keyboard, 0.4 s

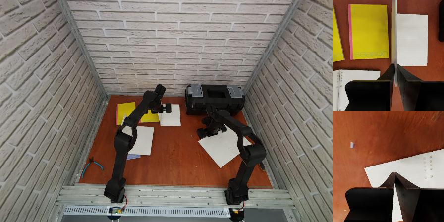R 291 841 469, -2 100 5, 95 0 30, 0. L -48 749 595, 8 93 35, 100 -8 -1, 2. Camera 890, 1 78 63, 100 -1 0

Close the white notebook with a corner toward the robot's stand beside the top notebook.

R> d7 f1 e1 L> d7 f1 j3 x2
